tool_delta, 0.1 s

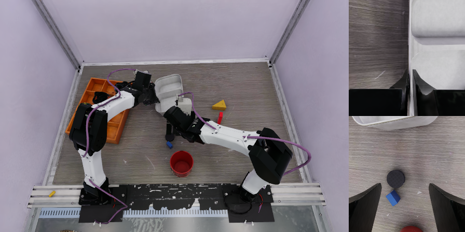R -18 852 418, -20 73 66, 98 18 10, 72. L -125 890 593, 25 77 59, 93 -37 8, 4. Camera 952, -3 87 49, 100 4 0

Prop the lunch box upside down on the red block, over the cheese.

R557506481513528503518 L516530485486509484496
